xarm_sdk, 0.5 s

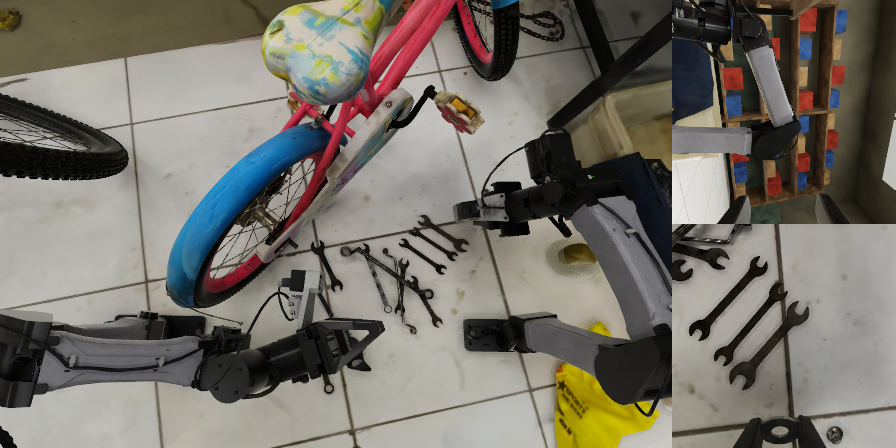R 243 -289 135, 2 38 -92, 99 13 8, 22. L 31 -47 349, 34 -91 25, -5 25 97, 40. Camera 64 10 881, 21 -1 -98, 1 -100 1
right.set_servo_cartesian([242.6, -288.8, 135.4, 175.4, -21.9, 99.0])
right.set_gripper_position(205)
left.set_servo_cartesian([31.2, -47.1, 348.5, 75.4, 2.0, 19.9])
left.set_gripper_position(373)

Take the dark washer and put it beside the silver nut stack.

right.set_servo_cartesian([264.7, -346.2, 93.2, 179.5, -10.8, 99.5])
right.set_gripper_position(157)
left.set_servo_cartesian([31.5, -47.1, 348.5, 75.4, 2.0, 20.0])
left.set_gripper_position(388)
